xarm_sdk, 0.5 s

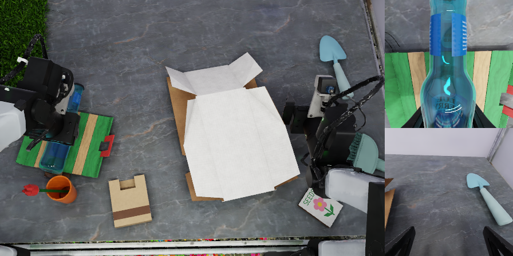R 376 -327 69, 91 -7 -41, -5 -100 6, 93. L 300 241 44, 18 -3 -98, -18 -98 0, 52. Camera 0 -2 850, 36 -6 -93, -2 -100 5
right.set_servo_cartesian([376.0, -326.8, 68.8, 172.3, -65.7, 3.9])
right.set_gripper_position(850)
left.set_servo_cartesian([300.4, 241.2, 43.8, 180.0, -10.3, -10.6])
left.set_gripper_position(477)

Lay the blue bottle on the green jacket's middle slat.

right.set_servo_cartesian([376.1, -326.8, 68.9, 172.2, -65.7, 4.0])
left.set_servo_cartesian([296.6, 241.3, 36.8, 179.8, -9.7, -10.8])
left.set_gripper_position(104)
